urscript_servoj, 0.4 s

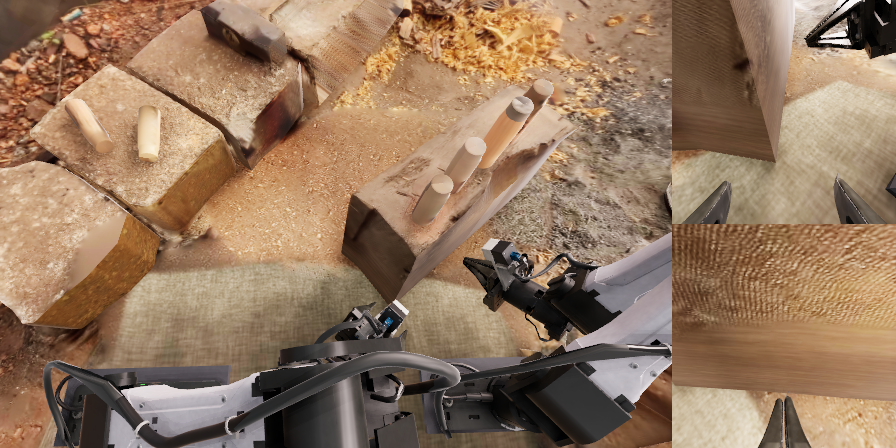R joints -48 148 30 27 -61 -91, 234 -287 90, 66 59 -47, 67 -74 2, 0. L joints -84 150 34 77 -31 -24, 124 -109 100, 59 -62 -52, -71 -70 3, 70. Camera 53 -4 784, 37 -2 -93, -3 -100 1
servoj([-0.8356, 2.5817, 0.5305, 0.4691, -1.0700, -1.5864]) # right
rq_move(255) # right
servoj([-1.4734, 2.6144, 0.5952, 1.3417, -0.5469, -0.4267]) # left
rq_move(62) # left

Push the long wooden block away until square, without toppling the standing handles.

servoj([-0.8153, 2.6445, 0.5388, 0.5472, -1.1023, -1.5396]) # right
servoj([-1.4787, 2.7130, 0.6557, 1.3918, -0.5605, -0.3880]) # left
rq_move(60) # left
